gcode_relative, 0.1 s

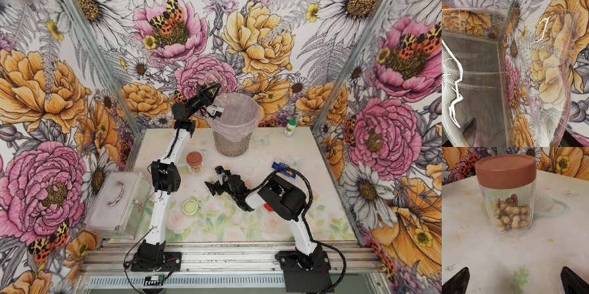R 367 76 49, 65 70 -30, 72 -69 -8, 95. L 586 50 452, 34 -78 53, 91 14 -38, 71. Camera -109 30 909, 62 1 -78, -1 -100 -1

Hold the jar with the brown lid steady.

T1 G91 G1 X0.7 Y1.9 Z0.2 A0.5 B-1.1 C0.3 S95.1
T2 G91 G1 X0.2 Y-0.4 Z0.0 A0.0 B0.0 C0.0 S55.9
